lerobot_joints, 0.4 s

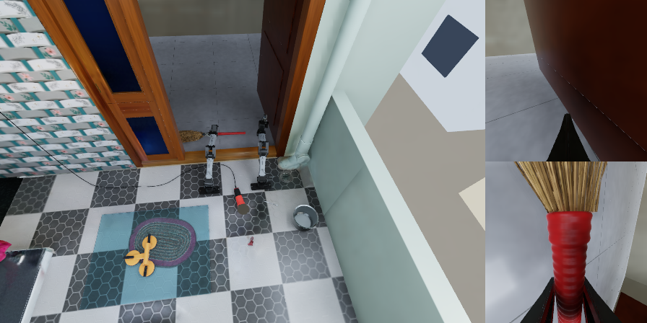R joints 171 155 144 -38 -16 -95, -666 -198 74, -66 -19 -72, -74 3 67, 36. L joints 174 127 103 18 20 2, -649 378 265, -89 43 -11, 44 90 1, 0. Camera 1100 -102 2051, -57 8 -82, 11 99 3
{"right_j1.pos": 171.5, "right_j2.pos": 154.7, "right_j3.pos": 143.6, "right_j4.pos": -37.8, "right_j5.pos": -16.4, "right_j6.pos": -95.0, "right_grip.pos": 40, "left_j1.pos": 173.9, "left_j2.pos": 127.4, "left_j3.pos": 102.9, "left_j4.pos": 18.0, "left_j5.pos": 19.5, "left_j6.pos": 1.5, "left_grip.pos": 0}

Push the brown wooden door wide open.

{"right_j1.pos": 171.9, "right_j2.pos": 158.6, "right_j3.pos": 142.6, "right_j4.pos": -34.9, "right_j5.pos": -17.2, "right_j6.pos": -95.8, "right_grip.pos": 0, "left_j1.pos": 173.9, "left_j2.pos": 127.4, "left_j3.pos": 102.9, "left_j4.pos": 18.0, "left_j5.pos": 19.5, "left_j6.pos": 1.5, "left_grip.pos": 0}
